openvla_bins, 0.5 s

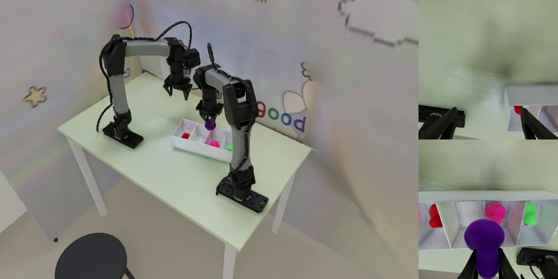R 5 -71 1364, 3 72 69, 94 22 -26, 24. L -140 -199 1476, -1 71 70, 93 27 -26, 76. Camera 1057, 0 -71 -71

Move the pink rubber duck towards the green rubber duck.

108 129 128 128 128 127 54 128 128 128 128 128 128 207
